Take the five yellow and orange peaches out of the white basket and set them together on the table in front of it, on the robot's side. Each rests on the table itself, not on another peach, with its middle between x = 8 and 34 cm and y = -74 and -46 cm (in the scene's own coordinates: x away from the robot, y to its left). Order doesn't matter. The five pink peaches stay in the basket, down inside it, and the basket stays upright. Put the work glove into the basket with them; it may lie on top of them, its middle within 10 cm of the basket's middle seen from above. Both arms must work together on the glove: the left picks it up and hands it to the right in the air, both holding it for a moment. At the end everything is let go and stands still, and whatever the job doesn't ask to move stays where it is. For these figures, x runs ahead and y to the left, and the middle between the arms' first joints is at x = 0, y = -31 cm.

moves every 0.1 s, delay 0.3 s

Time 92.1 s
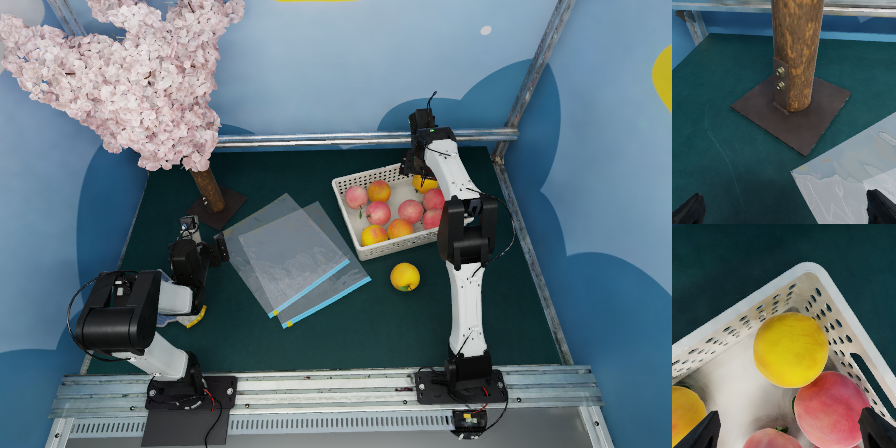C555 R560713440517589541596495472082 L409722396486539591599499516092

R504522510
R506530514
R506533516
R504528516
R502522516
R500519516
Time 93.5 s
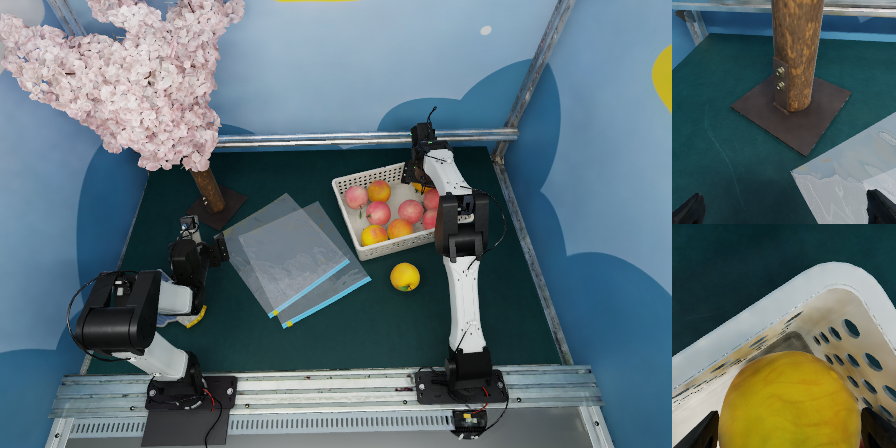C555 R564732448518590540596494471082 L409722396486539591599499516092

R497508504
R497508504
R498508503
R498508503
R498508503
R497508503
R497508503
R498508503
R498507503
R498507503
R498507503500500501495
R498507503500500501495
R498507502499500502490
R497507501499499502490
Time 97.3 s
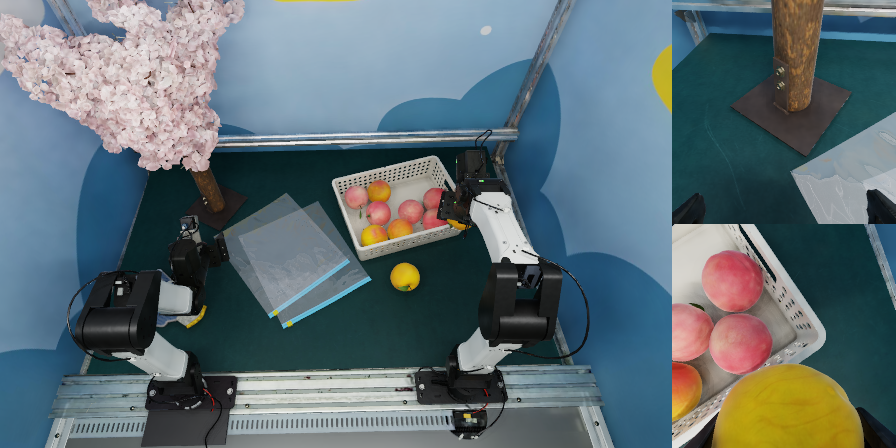C555 R577703394517588544596497471073 L409722396486539591599499516092

R504547476505493501500
R498556494505493501500
R497555503506494500500
R500537511509497499500
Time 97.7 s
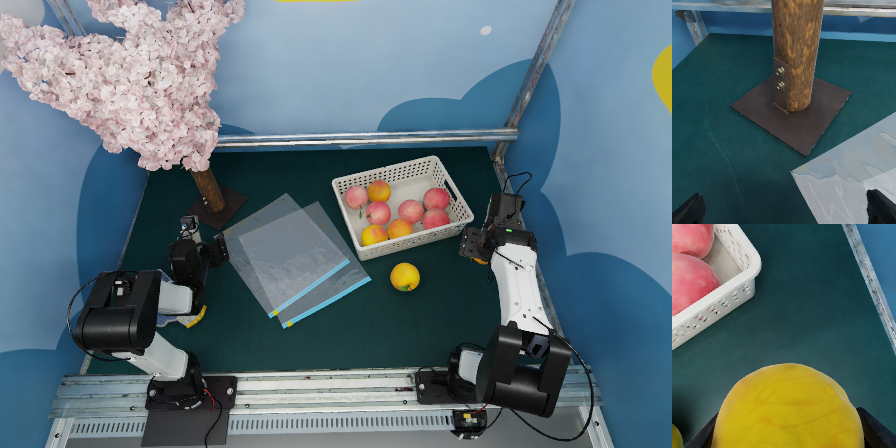C555 R587712372516587546595498470073 L409722396486539591599499516092

R501525515510498499500
R501513517511498499500
R500511515510498499500
R500505511508499499519
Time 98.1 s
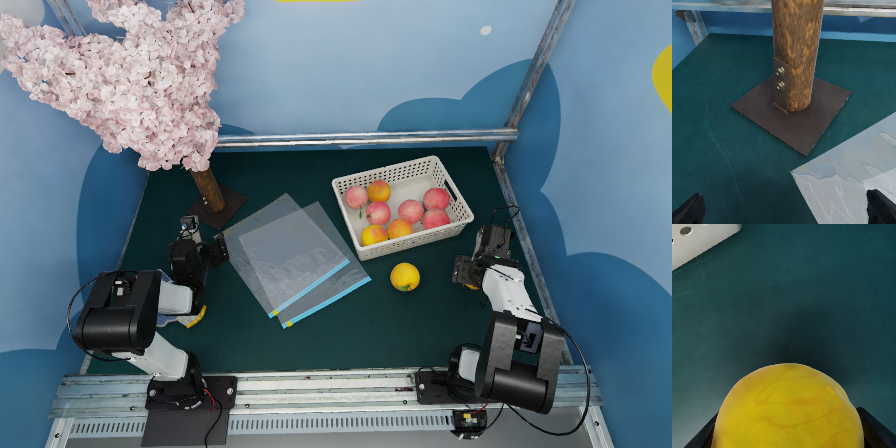C555 R585729368513589544597498474073 L409722396486539591599499516092

R499500508506499500519
R499499507505499500512
R498498504504499501500
R497499502
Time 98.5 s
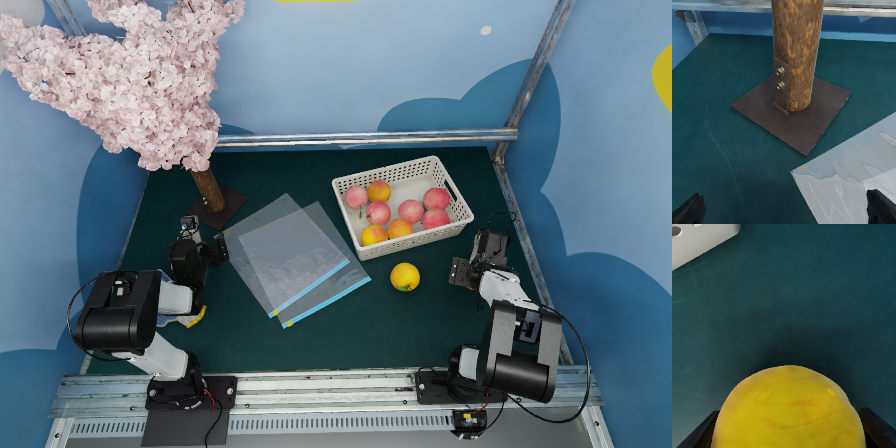C555 R586734371514586549597498474085 L409722396486539591599499516092

R497500500
R497500500
R497501500
R496501500
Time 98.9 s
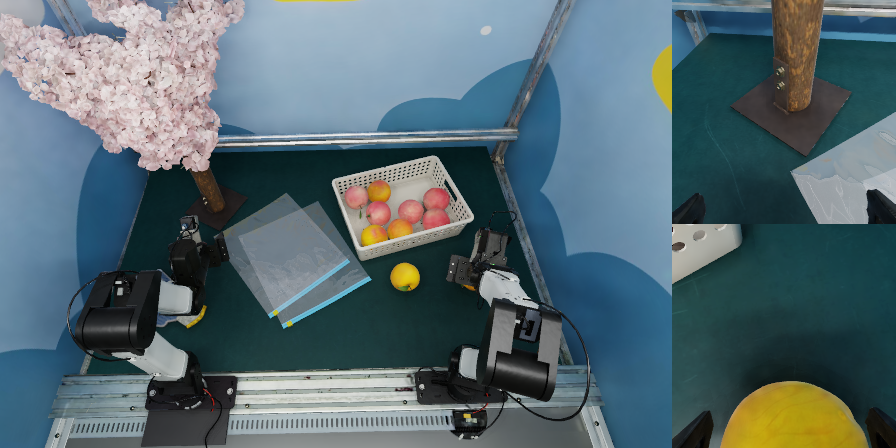C555 R586733372515585551597499474090 L409722396486539591599499516092

R496501500
R496501499
R496501499
R496501499
R496501499
R496501499
R496501499
R496501499
R496501499
R497500500
R498498502
R499496502
R500496502
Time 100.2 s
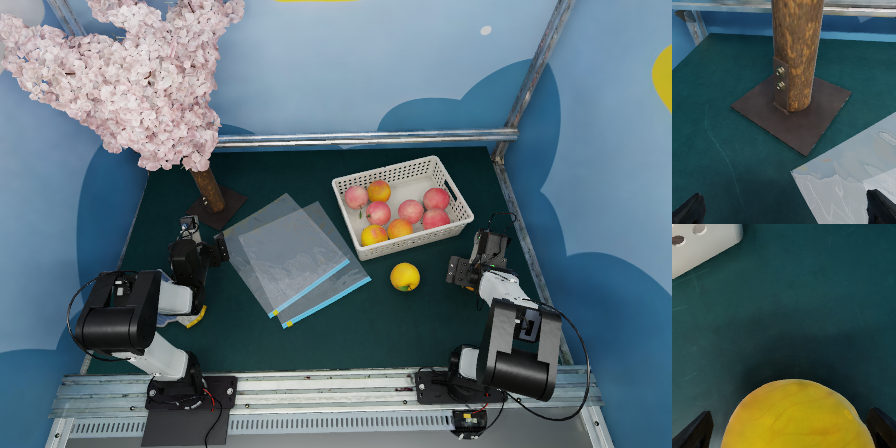C555 R586734372514585551597499475091 L409722396486539591599499516092

R500497501
R500497501
R500482500
R499467499
R499448499
R499435499
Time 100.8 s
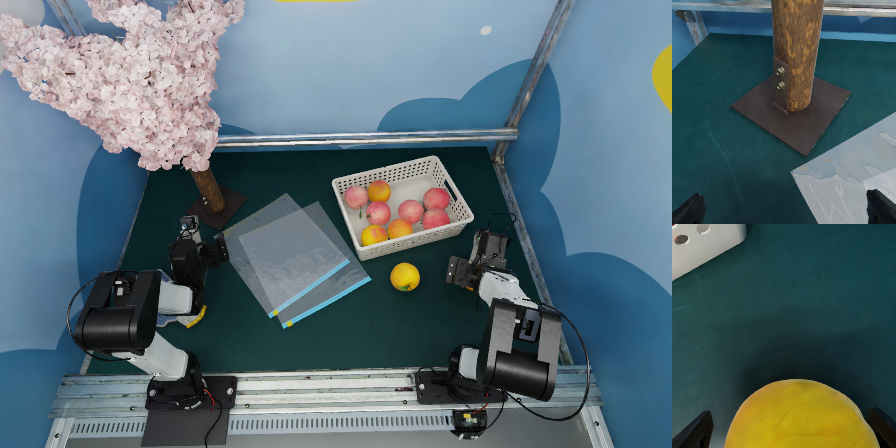C555 R585734372513585551597500475091 L409722396486539591599499516092

R487442507497500502500
R474454514493500506500
R460476529490500509500
R453491539488501511500
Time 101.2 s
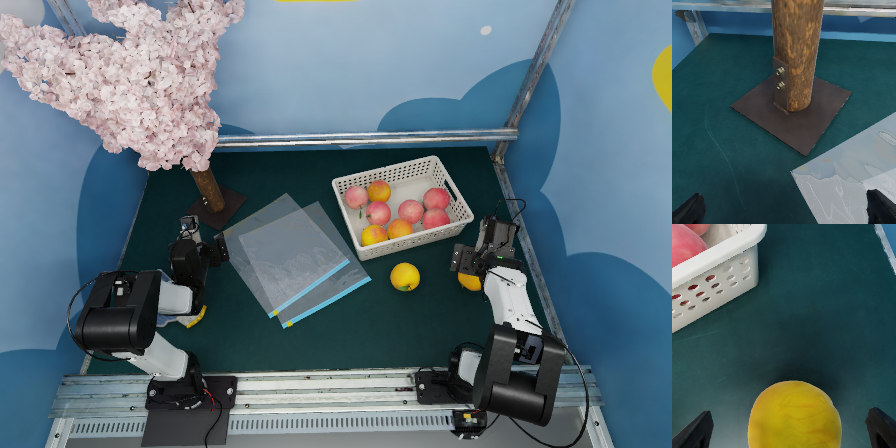C555 R586717374514582556597500475091 L409722396486539591599499516092

R452498546489503512500
R453496550491505511500
R454493553494506511500
R453493554494505511500
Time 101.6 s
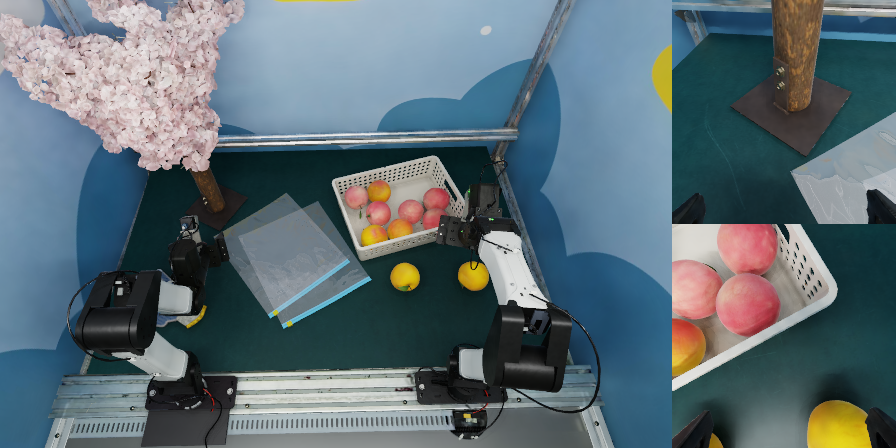C555 R570708389502587549598508481091 L409722396486539591599499516092

R453498552494504511496
R452502551493504512500
R451506548492503512493
R451508547492503512495
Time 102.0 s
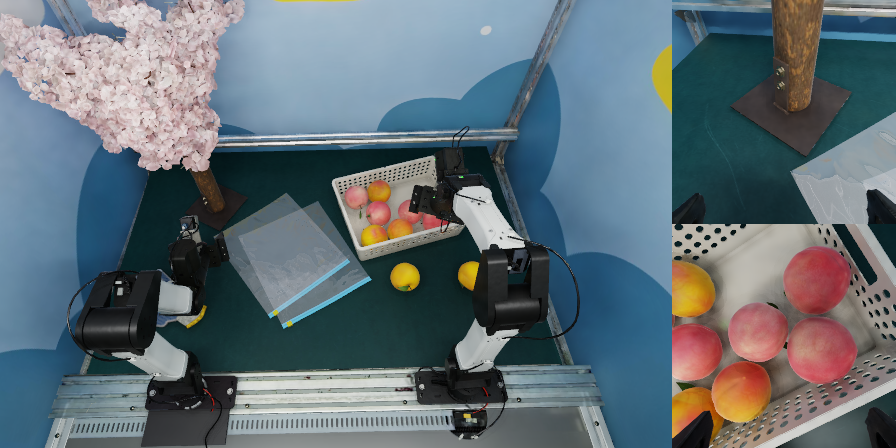C555 R557707407496589546597516479090 L409722396486539591599499516092

R457509539492502510494
R463509530492502509500
R477507513493502506500
R488505500494502503500
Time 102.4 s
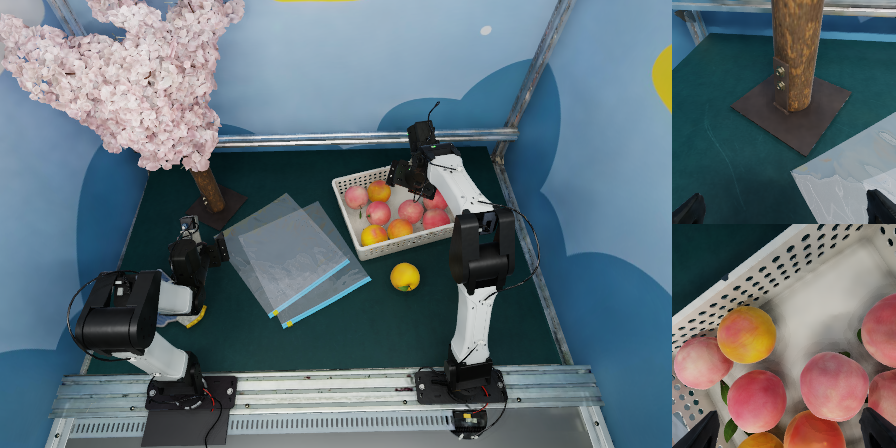C555 R542708426486589543594526478082 L409722396486539591599499516092

R495504492494501501500
R496502494496501500500
R496501497
R496502498
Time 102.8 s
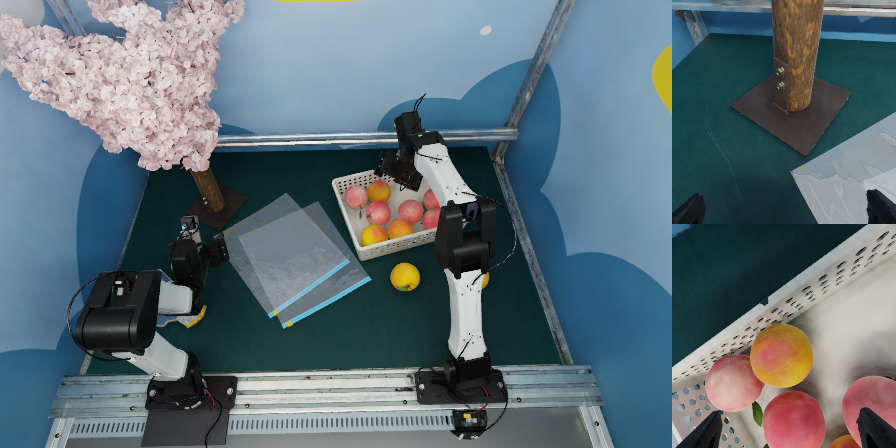C555 R536710432481590539592530475079 L409722396486539591599499516092

R496501498
R496501498
R496501498
R496502498
R496502499
R496501499
R496501499
R496502499
R496503498
R496503498
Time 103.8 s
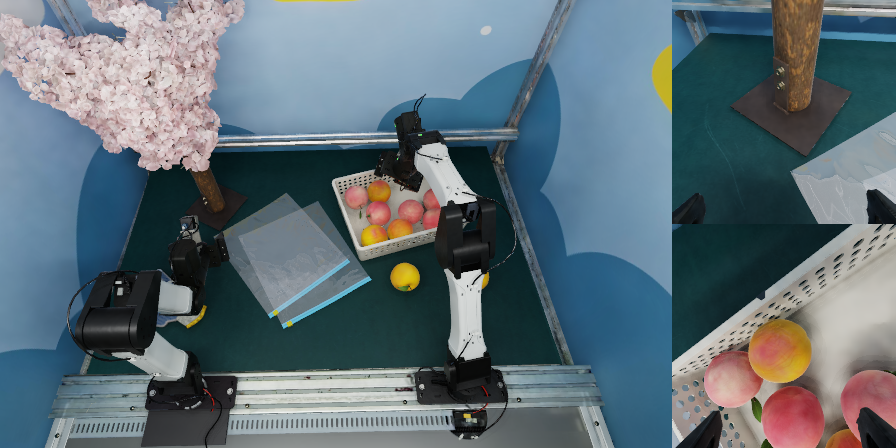C555 R536710432481590539592530475079 L409722396486539591599499516092

R496503498
R493513501
R490522505
R486532508498499500500
R485539510
R487538509
R488534510
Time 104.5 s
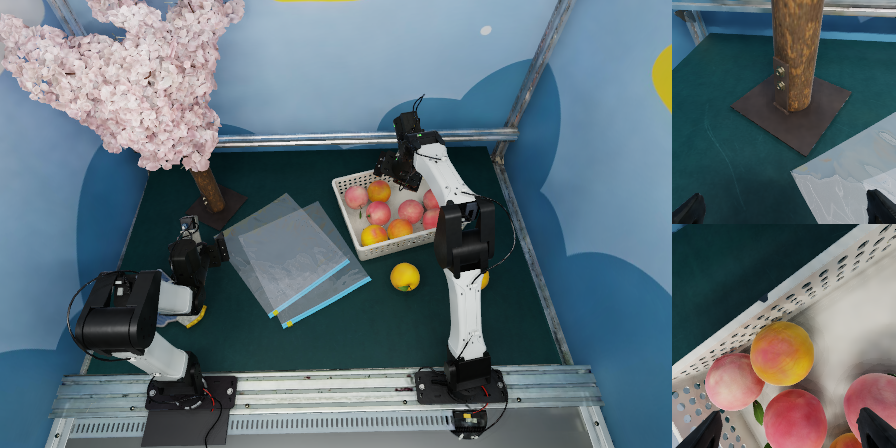C555 R535711433481590539592530475079 L409722396486539591599499516092

R490528509
R491526509
R491525509
R492525509
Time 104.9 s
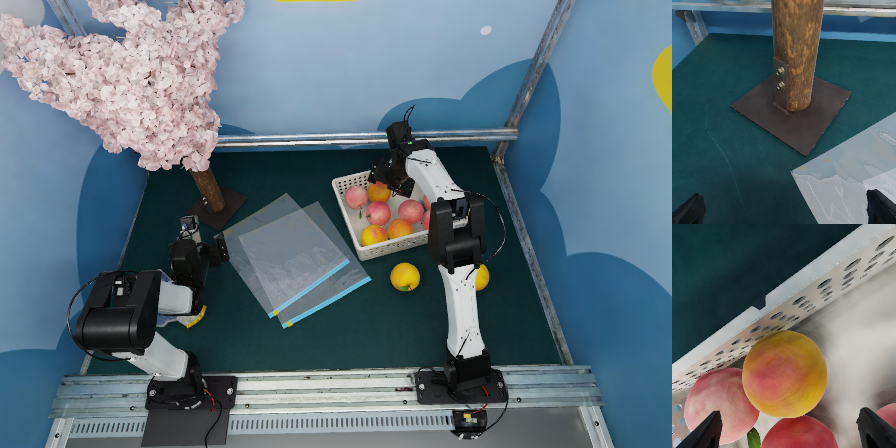C555 R531722436481591537592530475079 L409722396486539591599499516092

R492525508
R492522509
R492516510
R492513510
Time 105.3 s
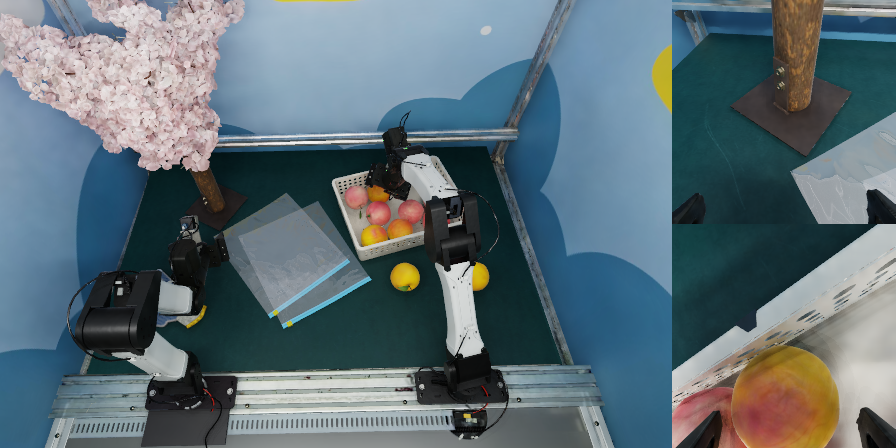C555 R530729438480591537592530475079 L409722396486539591599499516092

R493508508
R494505505
R495503503
R495503502
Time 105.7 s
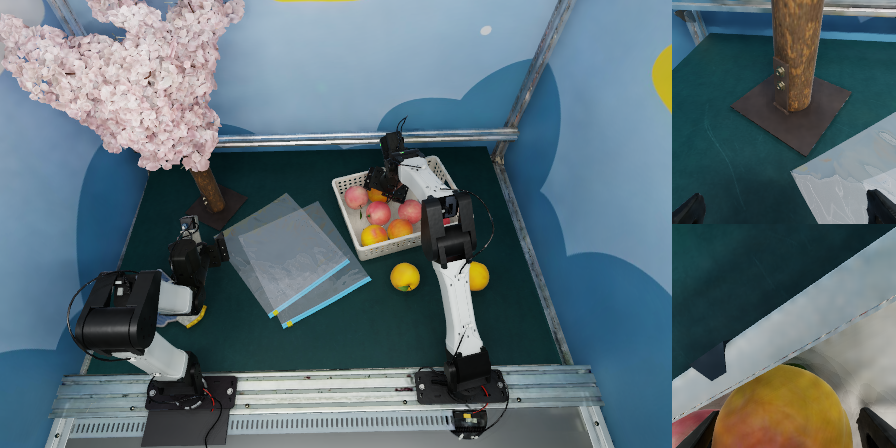C555 R529734440480591537592530475079 L409722396486539591599499516092

R495503502
R495503502
R495503502
R495503501
R495503502
R495503502
R495504501
R495503501
R495504501
R496504501500500499495
R496504501500500499495
R496504501499500499490
R496504500499500499490
R496504500499500499490
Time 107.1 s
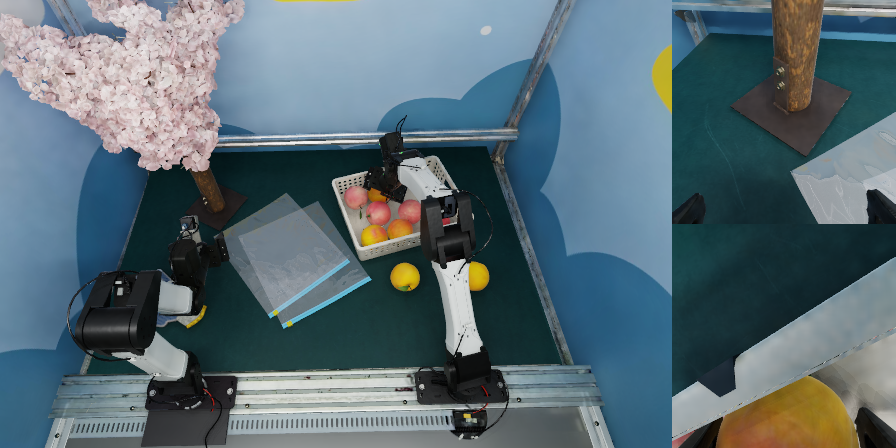C555 R529734441480591537592530475076 L409722396486539591599499516092

R496504500499500499490
R496504500499501499490
R496504500499501499490
R496504500499500499495
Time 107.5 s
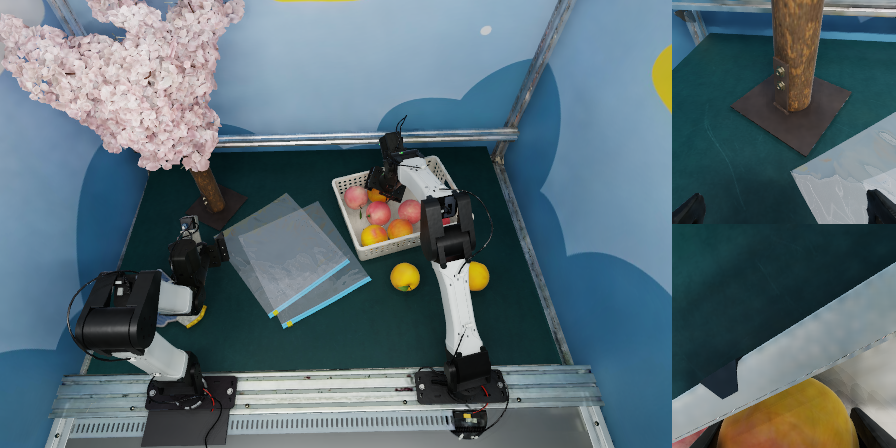C555 R529734441480591538592530475068 L409722396486539591599499516092

R496504500499500499495
R497490498499500499495
R499476497499500499505
R500457496
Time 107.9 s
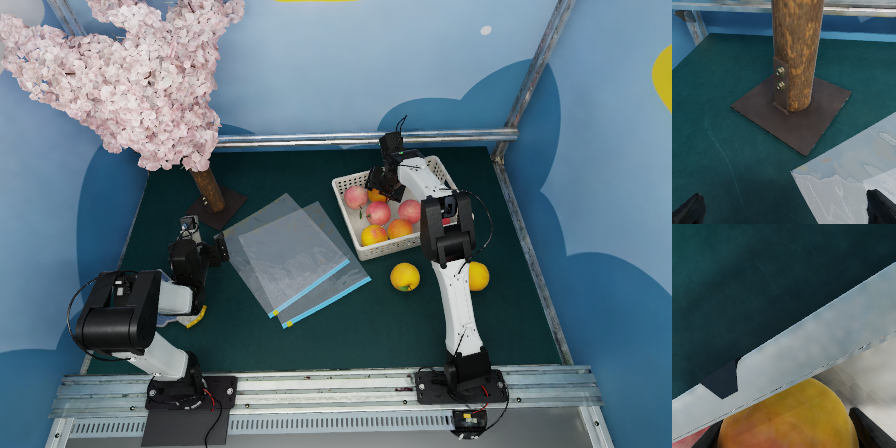C555 R529734441480591538592530475067 L409722396486539591599499516092

R501442494
R504433486
R507430476
R513439454
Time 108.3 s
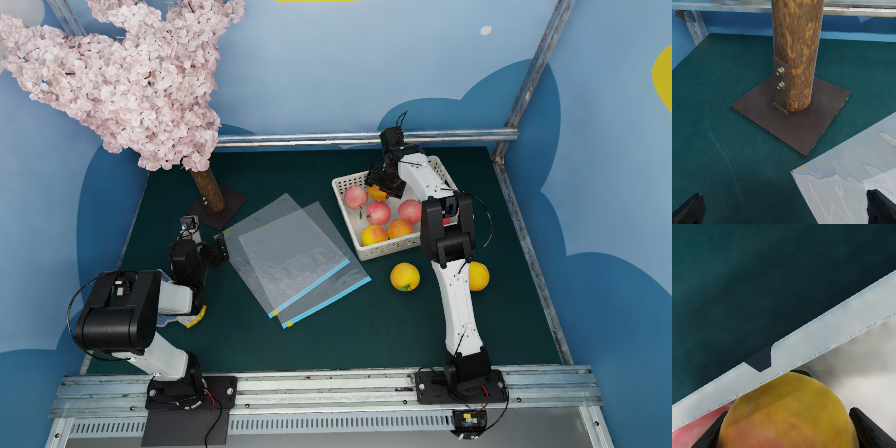C555 R529725442480590538592531476067 L409722396486539591599499516092

R516442439
R525453425499507499500
R531462427501514499500
R539477430501524498500
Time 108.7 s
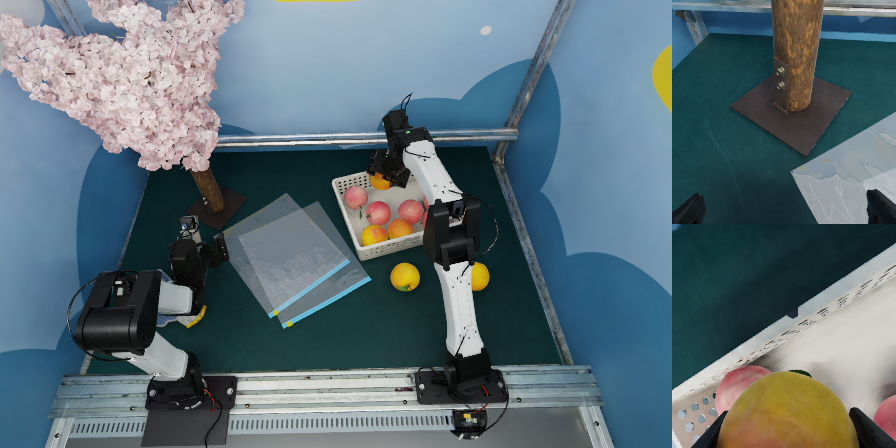C555 R530712434481591536592529475067 L409722396486539591599499516092

R544487433501531497500
R548492434500536496500
R550493434500539495500
R550497434500539495500
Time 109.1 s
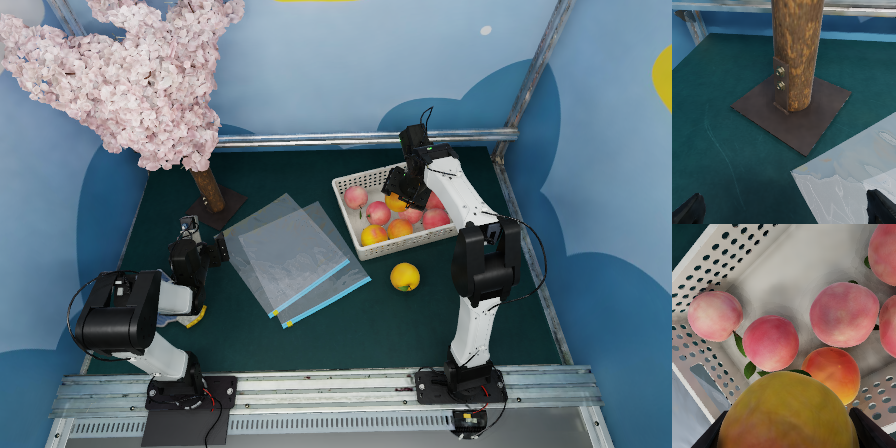C555 R539703407485593534589527463067 L409722396486539591599499516092

R550503432499539495500
R540527446498531495500
R531546461498523496500
R520561480499514496500
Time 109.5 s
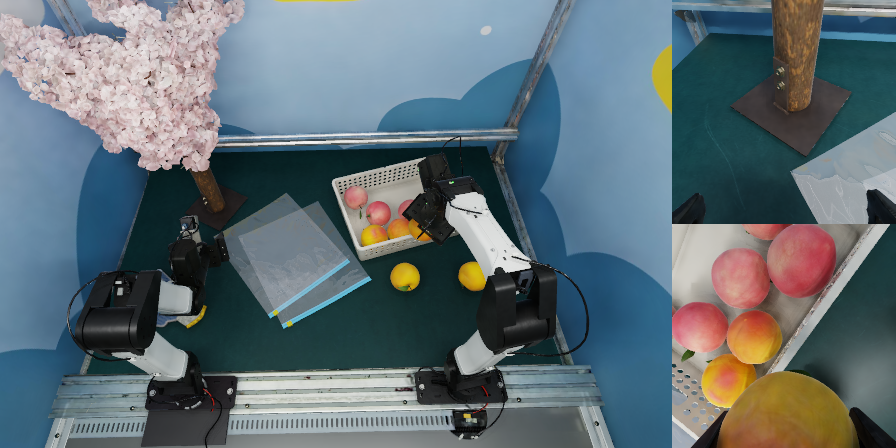C555 R555703382502594535569524432067 L409722396486539591599499516092

R513563494502508497500
R508546506507505498500
R506534513508504498500
R505522515508503498500
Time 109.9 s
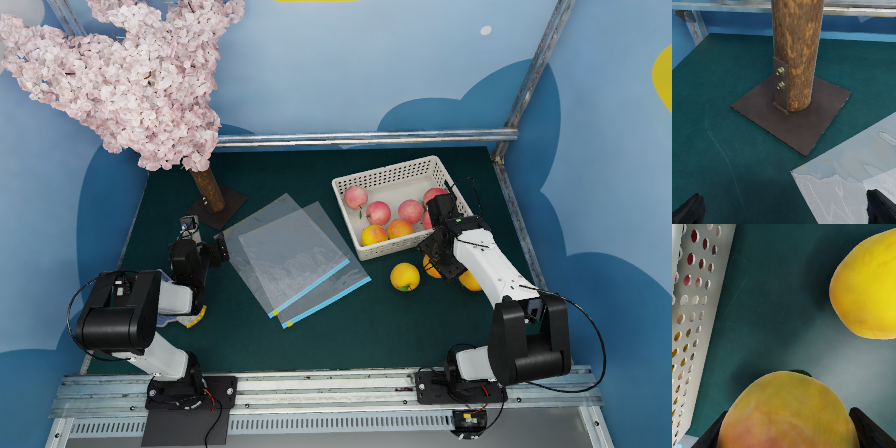C555 R562720369509596527558517420067 L409722396486539591599499516092

R505518514506503497500
R505510509504503497525
R506504506503503497525
R506500503502502497515
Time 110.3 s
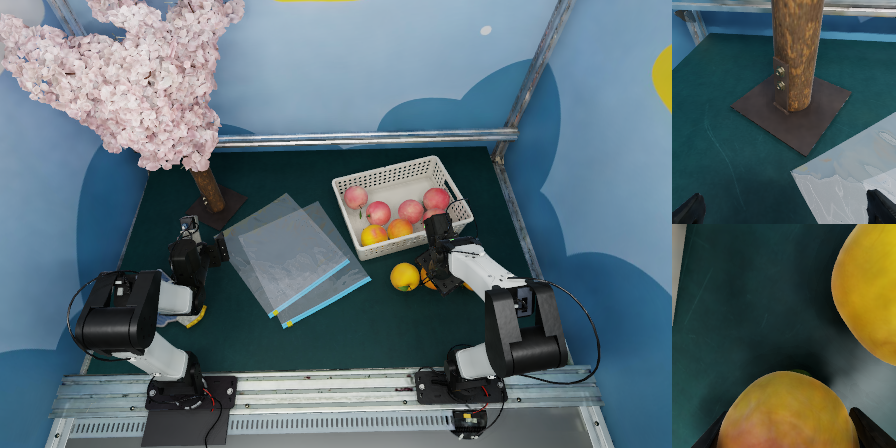C555 R562734370509595530557520420067 L409722396486539591599499516092

R506500500500502497500
R506501499500502497500
R506501498499502497500
R506500498499502497500
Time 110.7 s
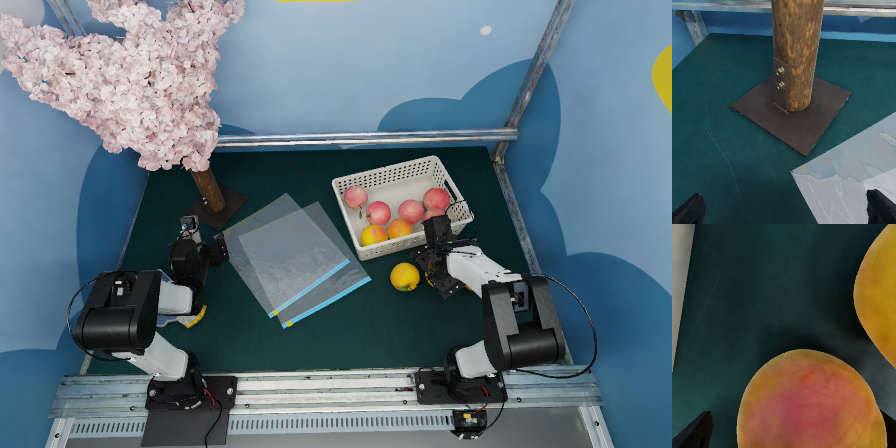C555 R562735372509594533556522420090 L409722396486539591599499516092

R506500498499502497500
R506501498499502497500
R506501498499502497500
R506500498499502497500
R506500498499502497500
R506500498499502497500
R506501498499502497500
R506500498499502497500
R506500498499502497500
R505501498499502497500
R505501498499502497500
R505501498499502498500
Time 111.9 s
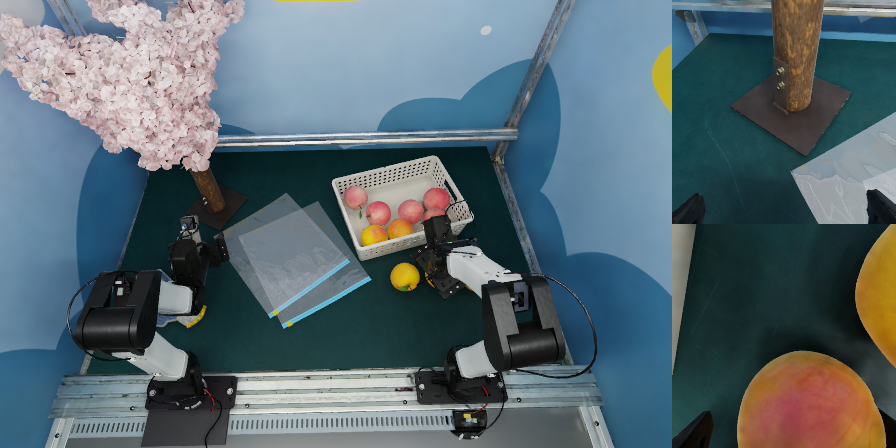C555 R562735372509594533556522420090 L409722396486539591599499516092

R505501498
R504500498
R504501498
R503501498
R503501498
R504501498
R504501498
R503501498
R503501498
R503501498
R505485495
R506470491
R508449489
R508435488
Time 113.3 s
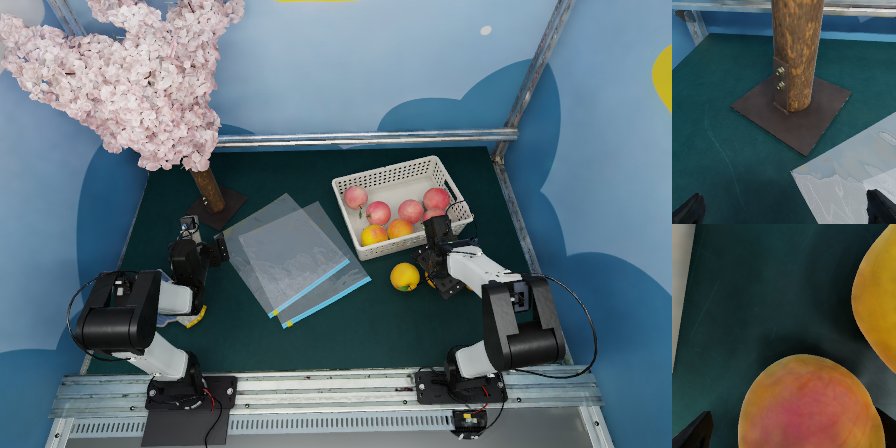C555 R563735372510594533556522420090 L409722396486539591599499516092

R504436491497494498500
R500445491493486497500
R492467501489476496500
R485484509487468496500
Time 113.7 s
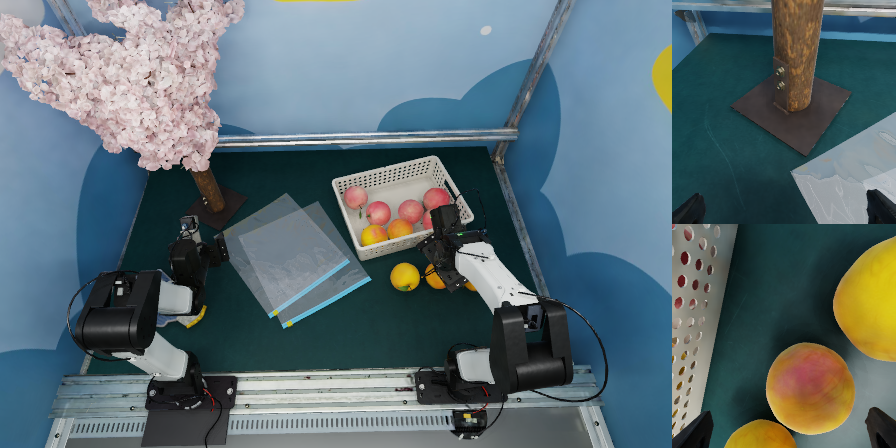C555 R564719372510592537555526420090 L409722396486539591599499516092

R479499517486463496500
R476502521487460497500
R475500526490458498500
R473500528491457499500
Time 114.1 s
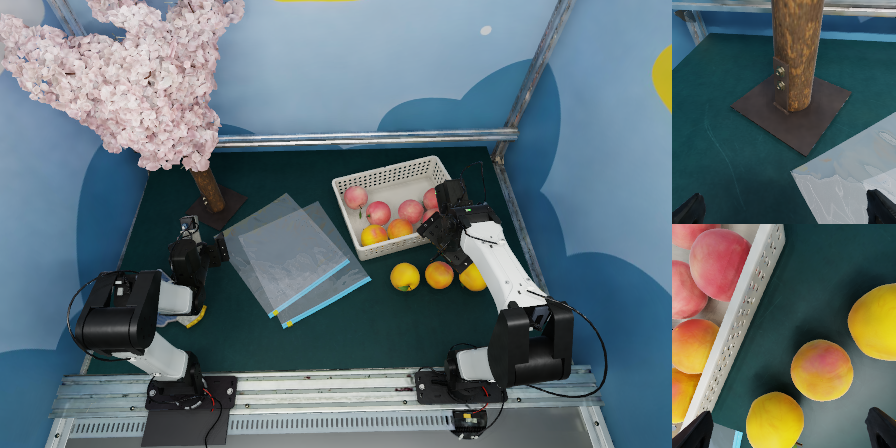C555 R562707376507594533570519431090 L409722396486539591599499516092

R472502528492457499495
R471504526491457499495
R472506525491457499493
R472507525491457500495
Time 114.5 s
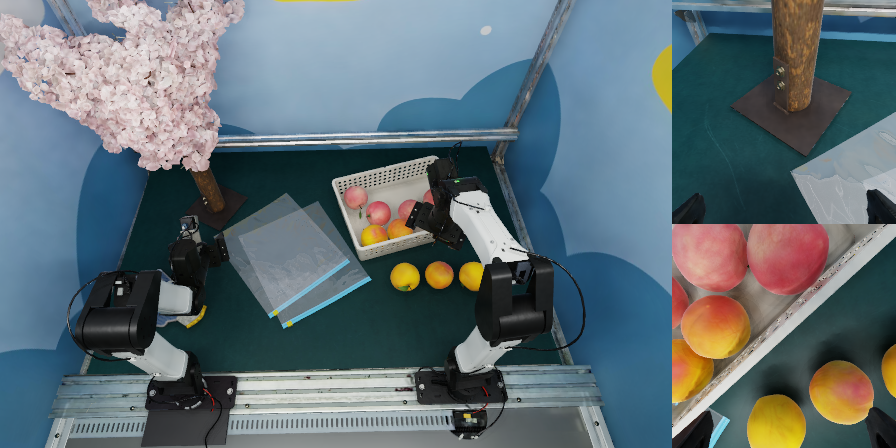C555 R556709387499597524591511460090 L409722396486539591599499516092

R474509522490459500493
R475510518490461500495
R481506506492471500500
R487503495494481501500
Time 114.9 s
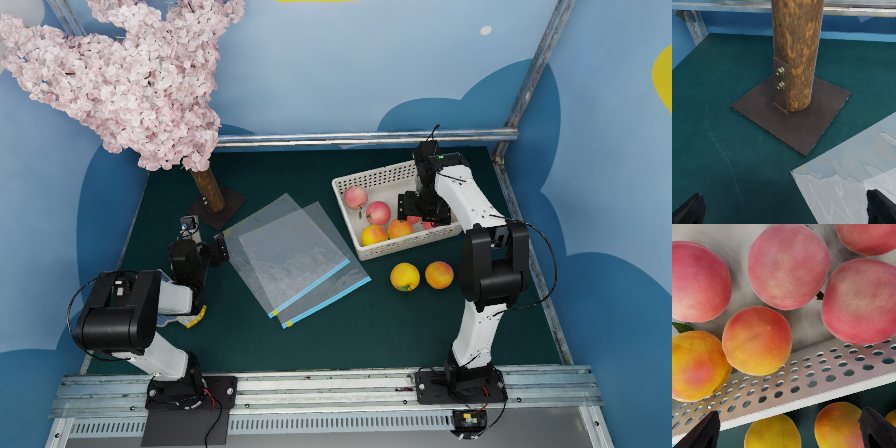C555 R549711399493599516600507497081 L409722396486539591599499516092

R492499489495490501500
R494497491496494502500
R494497493497496502500
R493497495498496502500
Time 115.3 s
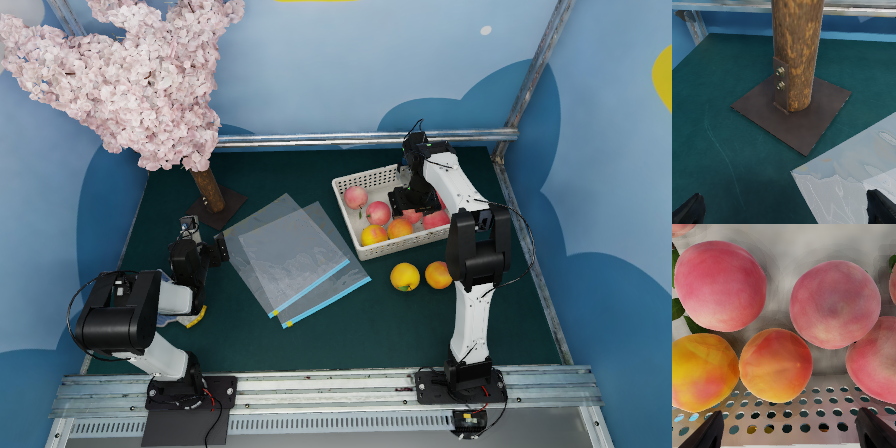C555 R545714404492599509598506521077 L409722396486539591599499516092

R493497496498497502500
R493497496498497502500
R493497496498498502500
R493497496498498502500
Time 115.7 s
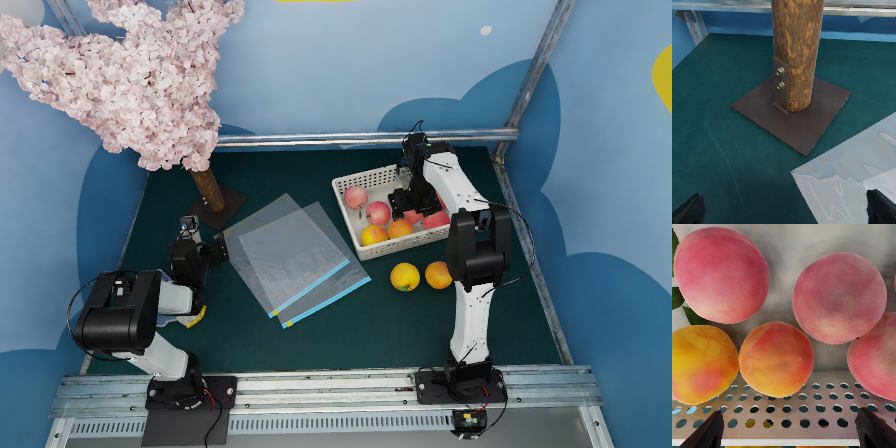C555 R545714403492599508597506524077 L409722396486539591599499516092

R493497496498498502500
R493497496498498502500
R493497496498498502500
R493497496498498502500
R494498497498498502500
R496499497
R498501498
R499502498
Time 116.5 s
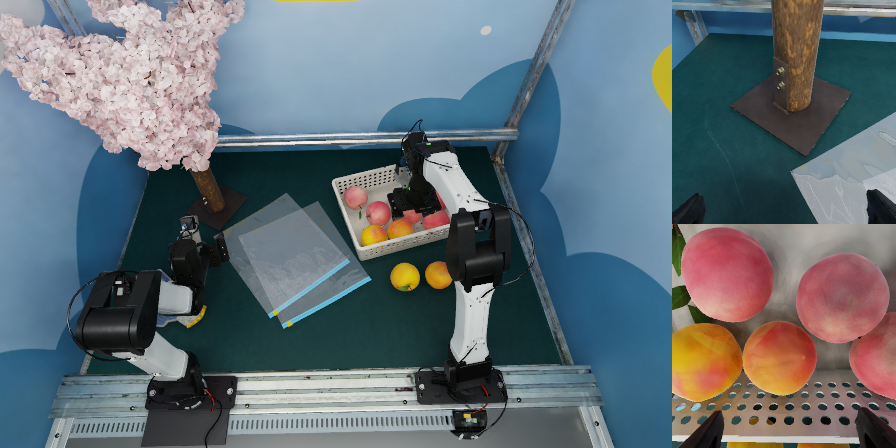C555 R544713403490599507597508524077 L409722396486539591599499516092

R499503499
R499502500
R499502500
R499502500
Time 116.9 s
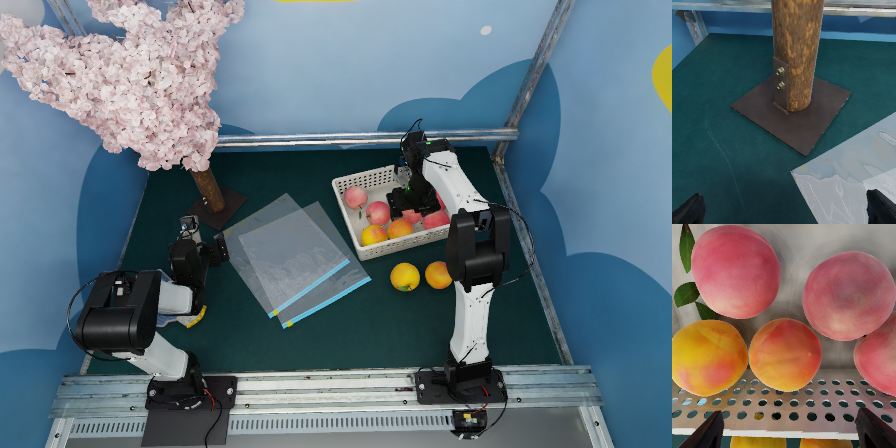C555 R543713402490599506596508525077 L409722396486539591599499516092

R499503499
R500503499
R500503499
R500502499
R500513500
R501524500
R501532500
R500535501
R499531504
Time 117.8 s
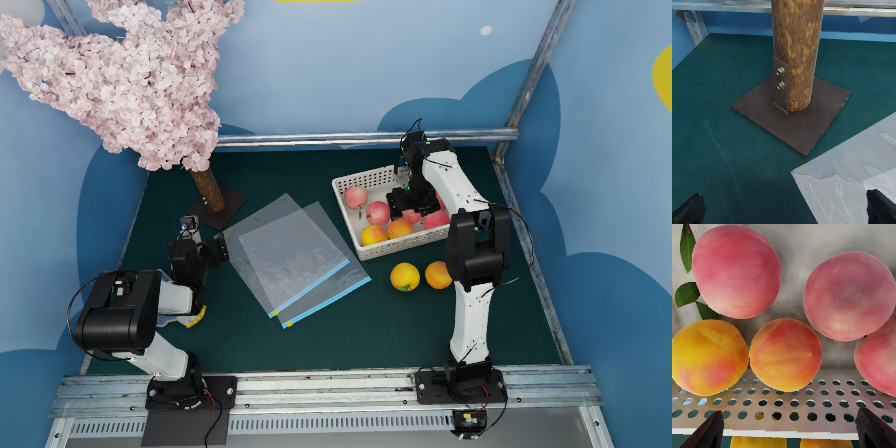C555 R543714402490599506596509525077 L409722396486539591599499516092

R498528505
R498526504
R497526504
R497526503
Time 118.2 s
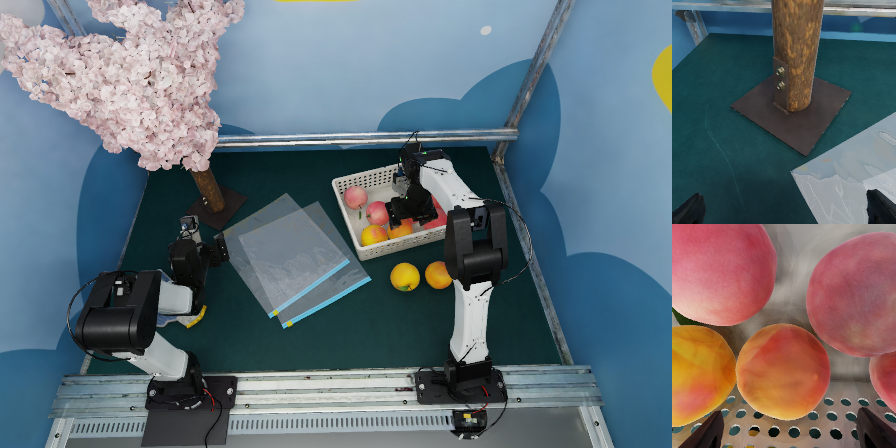C555 R543723402490599504596509525077 L409722396486539591599499516092

R497526502
R498524501
R498521501
R499515501
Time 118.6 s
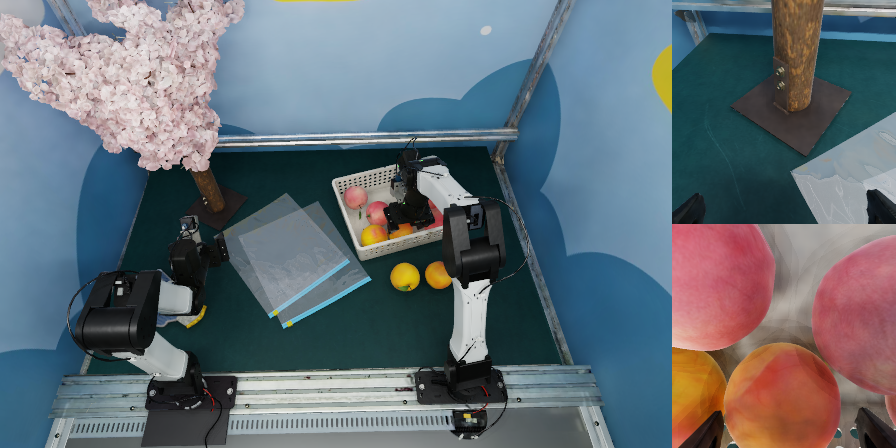C555 R543729403490599504596509526077 L409722396486539591599499516092

R500511500
R500508499
R501508498
R501508497
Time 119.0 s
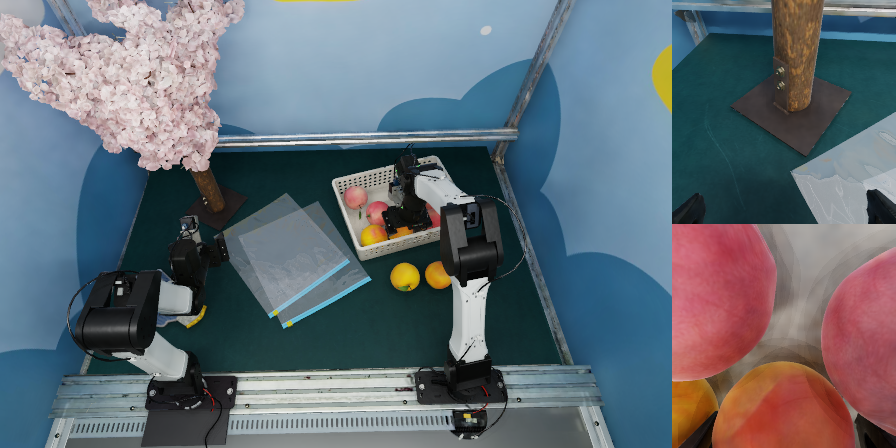C555 R542733404489599506596509526077 L409722396486539591599499516092

R501507497
R501507497
R501507497
R501507497
R501507497
R501507496
R501506497
R501503498
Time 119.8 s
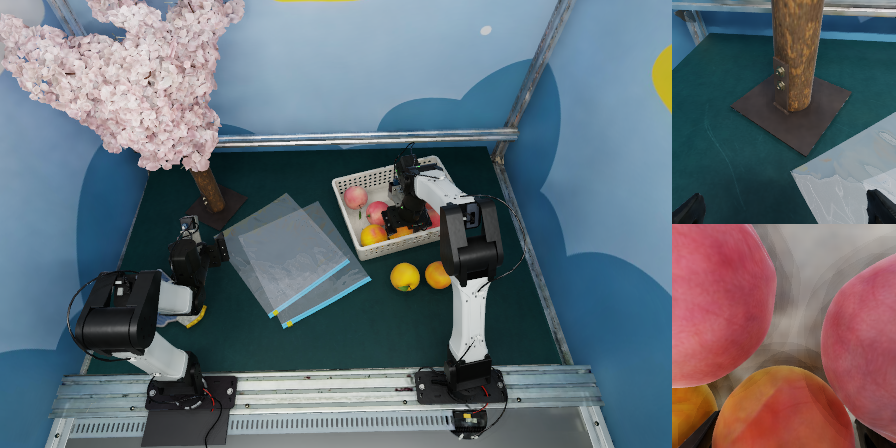C555 R542734404489599506596509526077 L409722396486539591599499516092

hold
hold
hold
R500501499500500499495
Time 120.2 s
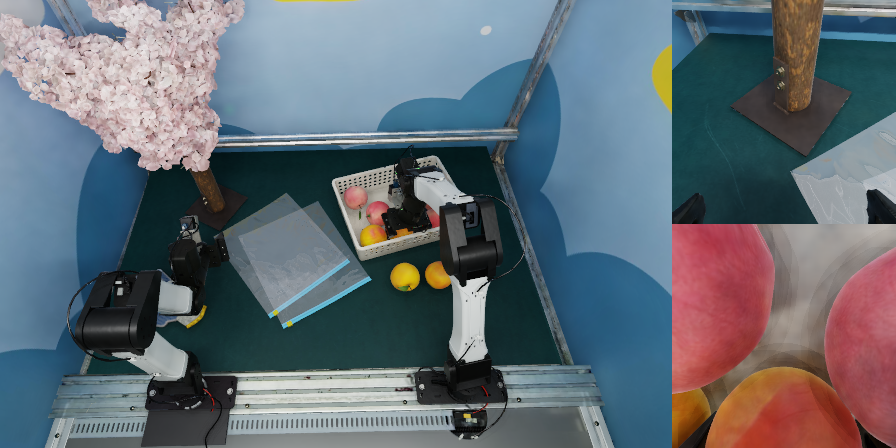C555 R542735403489599505596509526077 L409722396486539591599499516092

R500500500500500499495
R501500500500500499490
R502500500500500499490
R502500500500500499490
R502500500500500499490
R502500500500500499490
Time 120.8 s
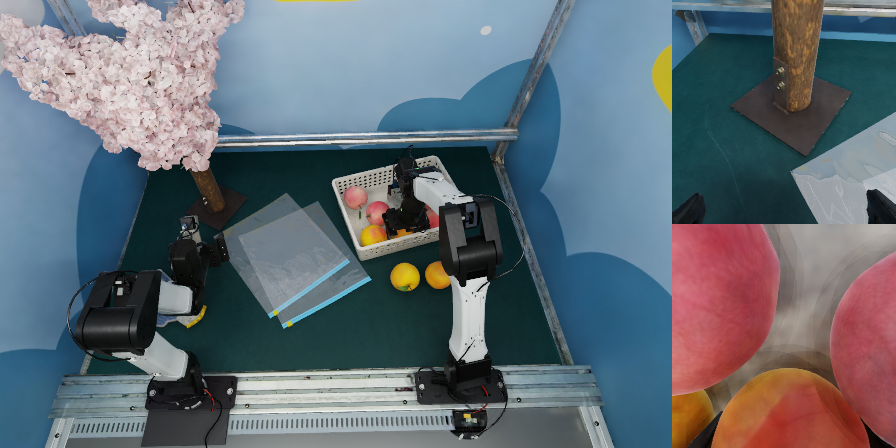C555 R542735403489599505596509526070 L409722396486539591599499516092

R502500500500500499495
R502500500500500499495
R501486501500500499495
R501472502500500500505
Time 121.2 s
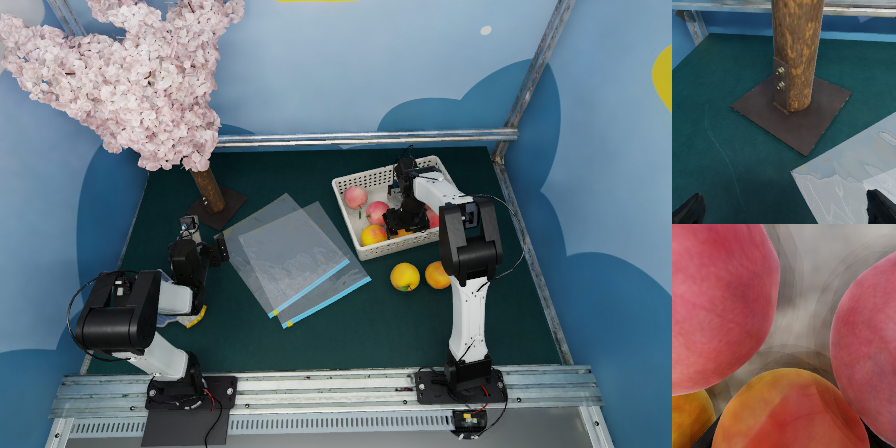C555 R542735403489599505596509526067 L409722396486539591599499516092

R499453505
R499440505
R499430502
R500426496
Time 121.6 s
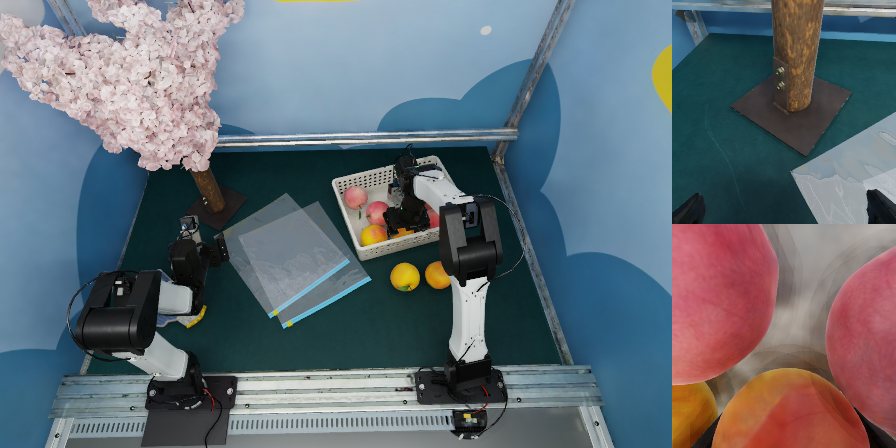C555 R542731404490599505596509526067 L409722396486539591599499516092

R509431480499501500500
R517441464
R531465439496502500500
R540474428
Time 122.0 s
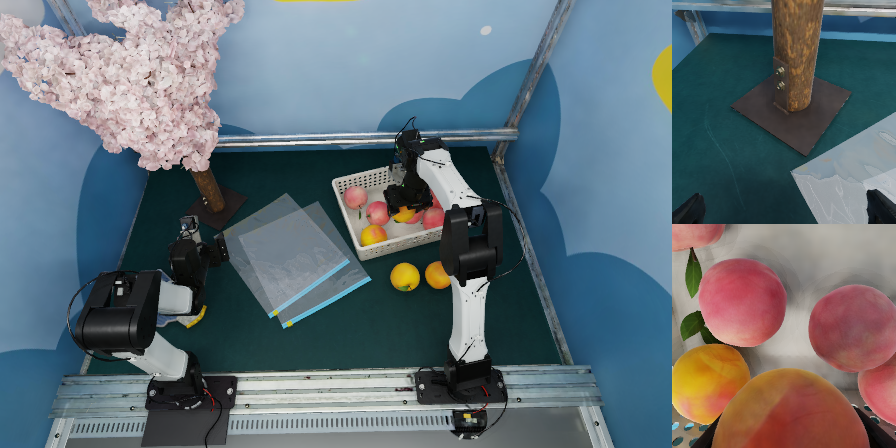C555 R540713408489599509596508527067 L409722396486539591599499516092

R547481423502502501500
R544483431506501502500
R541487435508500503500
R540490437508499503500
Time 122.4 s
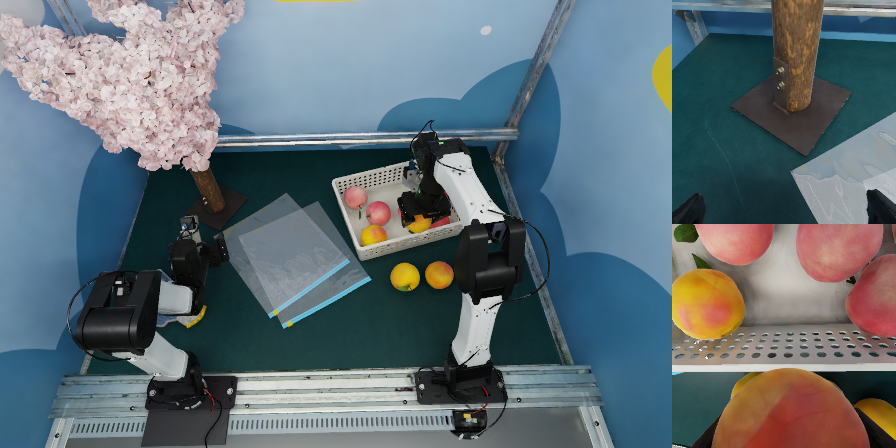C555 R550705389491600502597509523067 L409722396486539591599499516092

R537500440508498503500
R534510442507497503500
R521531459506496503500
R511547477505495502500
